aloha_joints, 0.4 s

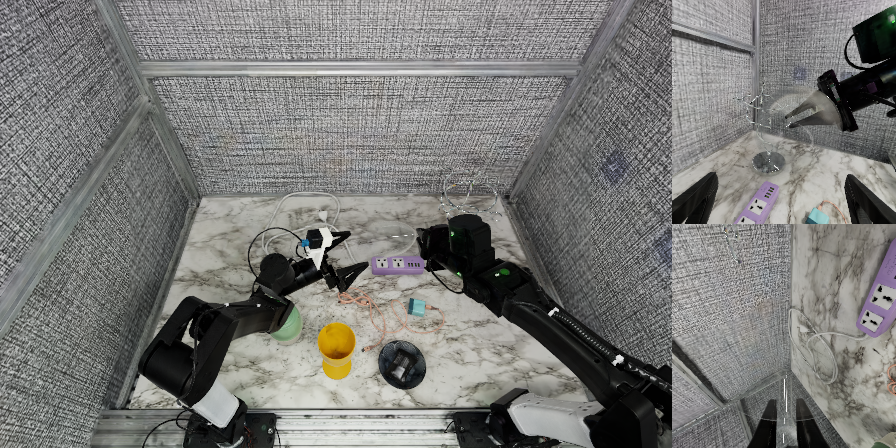R joints 27 71 59 -15 5 105, 367 -138 261, 82 31 -47, -51 4 -86, 14. L joints -26 92 36 70 40 -11, 322 25 264, 38 -91 18, -92 -38 4, 92. Camera -122 64 893, 64 0 -77, 0 -100 0
[-0.455, 1.606, 0.626, 1.227, 0.699, -0.200, 0.98, 0.470, 1.248, 1.021, -0.258, 0.081, 1.840, 0.15]

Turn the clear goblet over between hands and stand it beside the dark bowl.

[-0.465, 1.664, 0.654, 1.356, 0.723, -0.229, 0.98, 0.485, 1.252, 1.030, -0.255, 0.090, 1.899, 0.09]
